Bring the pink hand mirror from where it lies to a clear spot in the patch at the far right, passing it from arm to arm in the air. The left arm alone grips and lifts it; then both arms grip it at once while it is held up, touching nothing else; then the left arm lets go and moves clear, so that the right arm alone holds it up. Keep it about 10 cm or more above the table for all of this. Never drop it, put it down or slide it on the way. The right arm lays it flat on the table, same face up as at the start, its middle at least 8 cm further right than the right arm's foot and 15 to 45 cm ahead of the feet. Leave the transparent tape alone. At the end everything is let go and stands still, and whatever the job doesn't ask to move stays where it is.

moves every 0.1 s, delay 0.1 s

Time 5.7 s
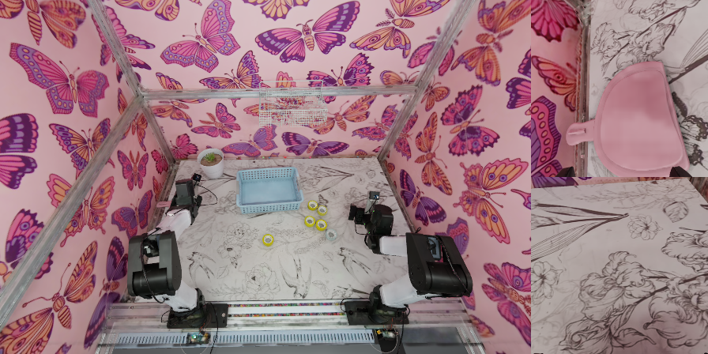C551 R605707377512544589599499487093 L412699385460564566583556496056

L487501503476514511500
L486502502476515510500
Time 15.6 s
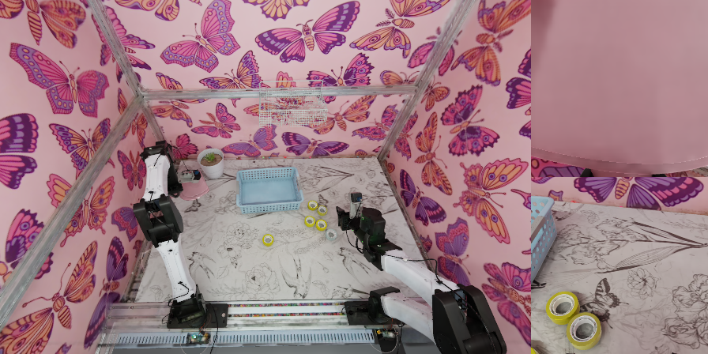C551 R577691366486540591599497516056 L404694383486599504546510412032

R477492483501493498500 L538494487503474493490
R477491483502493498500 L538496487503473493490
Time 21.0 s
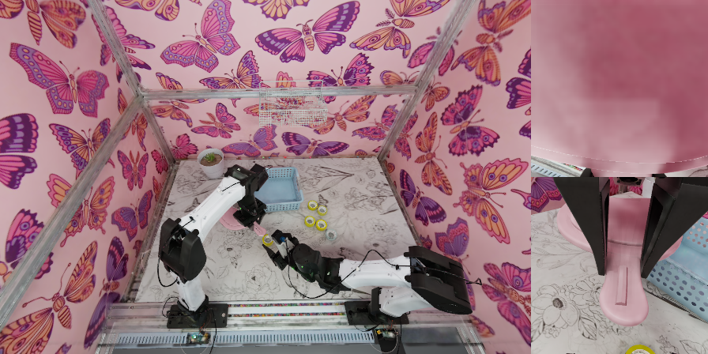C551 R502686332432530567567489573056 L490687343514598489570498572032

R488502510
R490501509
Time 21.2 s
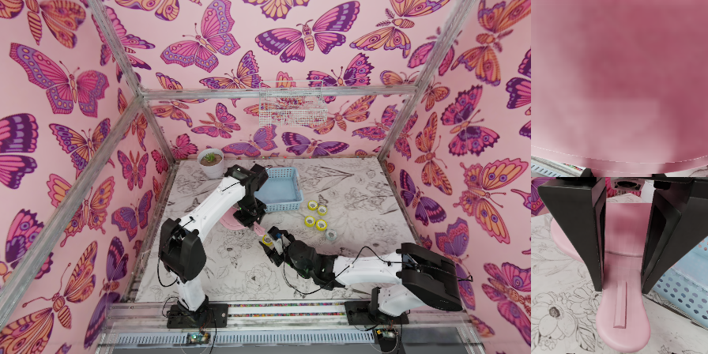C551 R499686335432529568568489573056 L490687343514598489570498572032

R489501509
R491501508
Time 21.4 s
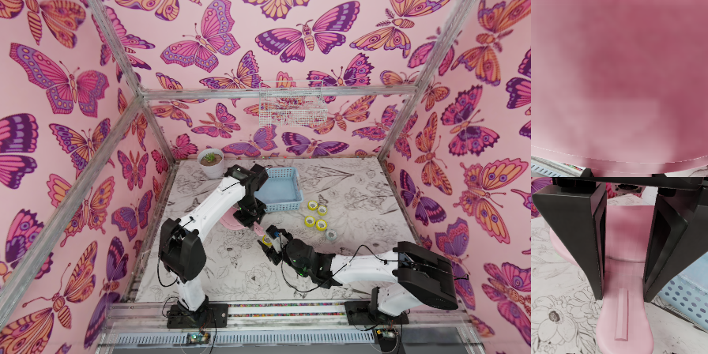C551 R497686336432529568568490573056 L490687343514598489570498572032

R493502506
R494503506
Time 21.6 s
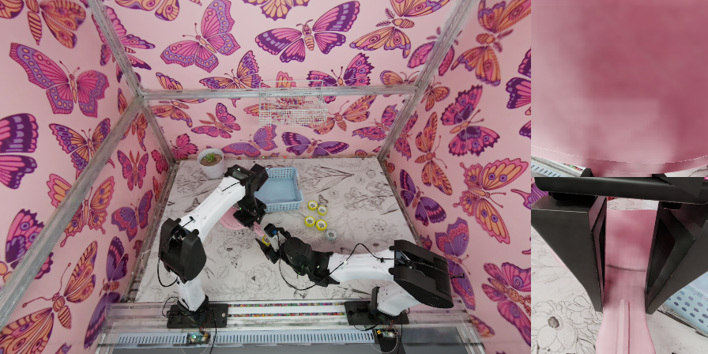C551 R496686337432529568568490573056 L490687343514598489570498572032

R494503507
R493503507
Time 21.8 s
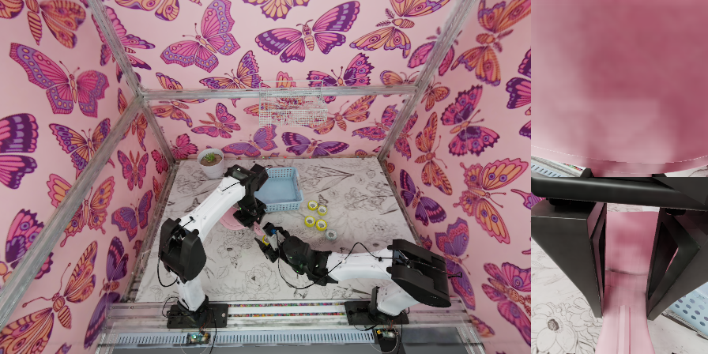C551 R495686338432529567568490573056 L490687343514598489570498572032

R494503506
R496503504
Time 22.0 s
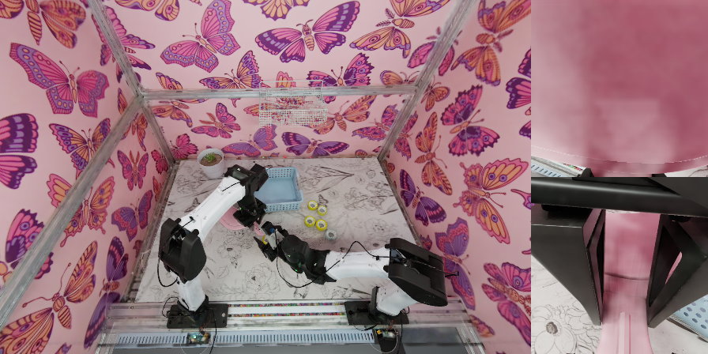C551 R494686339432529567568490573056 L490687343514598489570498572032

R498503503
R499503502
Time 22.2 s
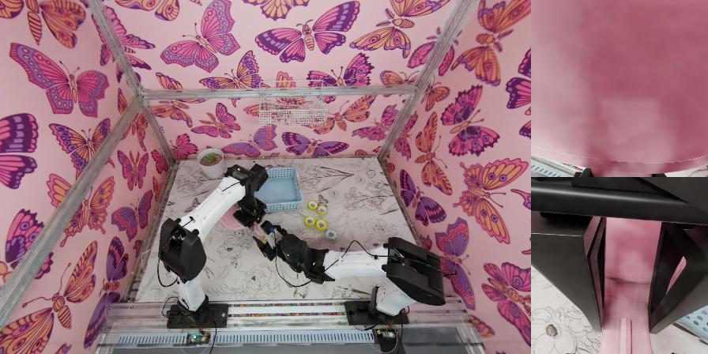C551 R493686339432529567568490573056 L490687343514598489570498572032

R499503502
R499503502
R500503502
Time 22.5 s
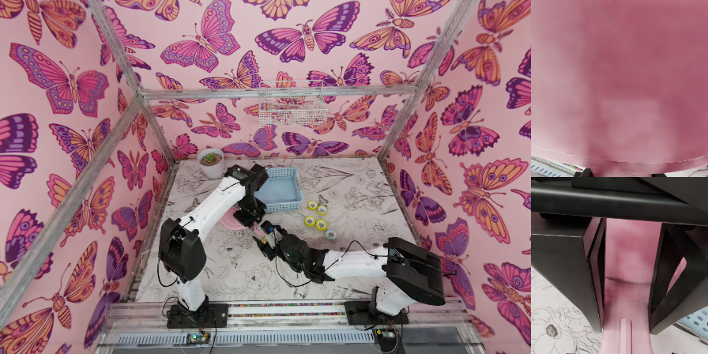C551 R493686339432529567568490573056 L490687343514598489570498572032

R500503501
hold
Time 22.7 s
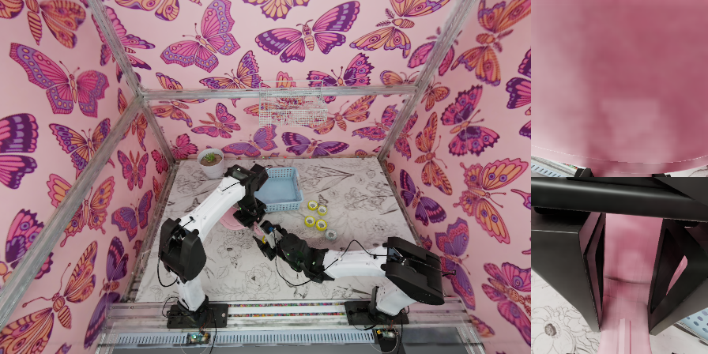C551 R493686340432530567567489573056 L490687343514598489570498572032

hold
hold
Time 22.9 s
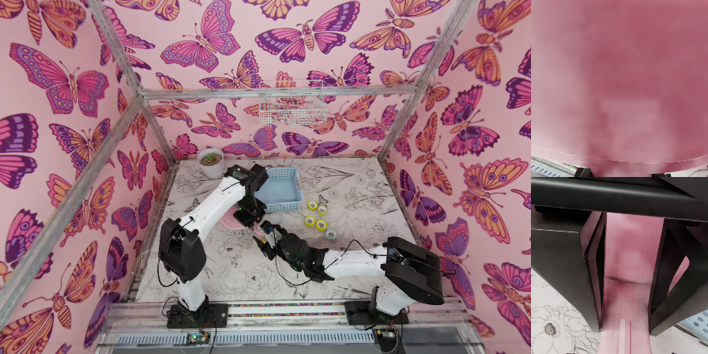C551 R493686340431530567567489574056 L490687343514598489570498572032

R500501500500500500460
R501501500500500500460
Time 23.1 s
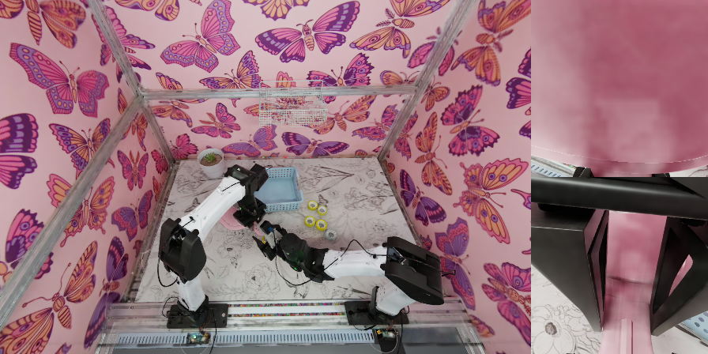C551 R493686340431530566566489574047 L490687343514598489570498572032

R500501500500500500464
R500501500500500500467
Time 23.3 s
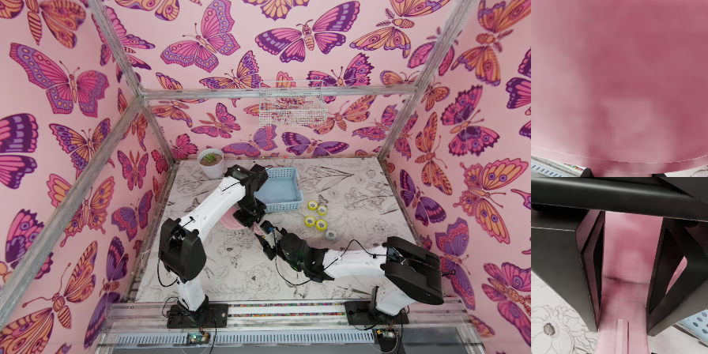C551 R493686340432530567567489573034 L490687343514598489570498571032

R501501500500500500467
R501501500500500500467
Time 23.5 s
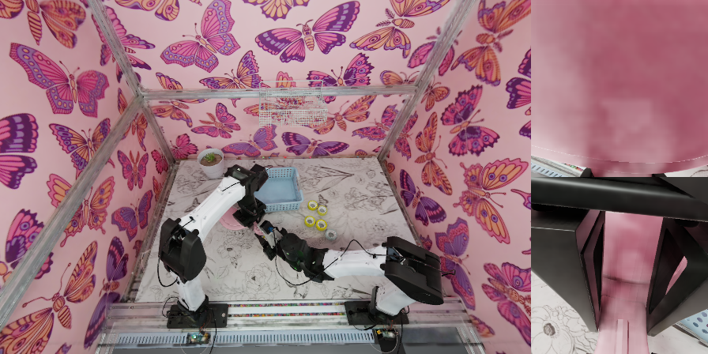C551 R493686340432529567567488573034 L490687343514598489570498571032

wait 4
R501501500500500500505 L500500500500500500521
L500500500500500500521
L500500500500500500519
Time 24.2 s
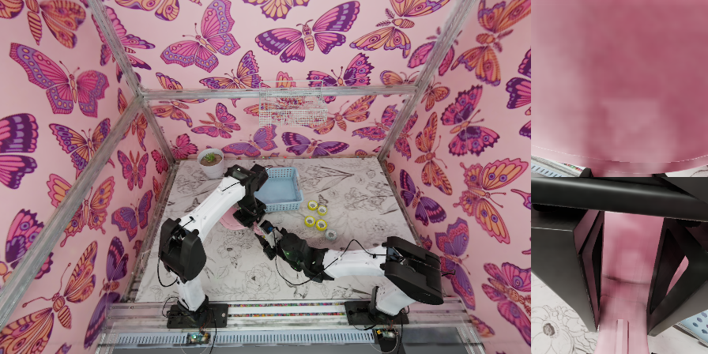C551 R493686340431530567567489574034 L490687343514598489570498571042

hold
hold
